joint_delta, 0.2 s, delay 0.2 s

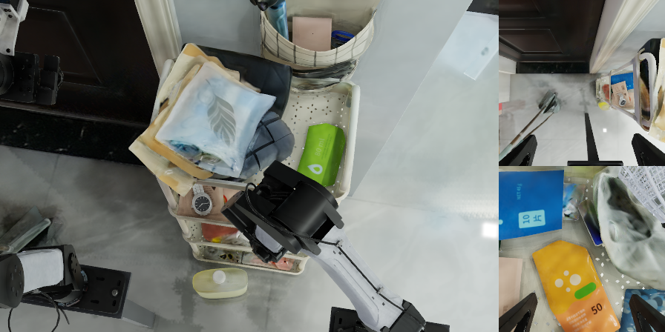R joints 57 144 47 29 29 46, 256 -45 41, 58 1 -82, 7 -100 4, 93. L joints 13 76 98 -85 6 12, 268 336 530, 46 1 -89, 1 -100 -1, 94. Camera -78 -53 1299, 32 5 -95, 16 -99 0

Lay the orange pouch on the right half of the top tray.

R502498504513507508501 L500500500500500500501
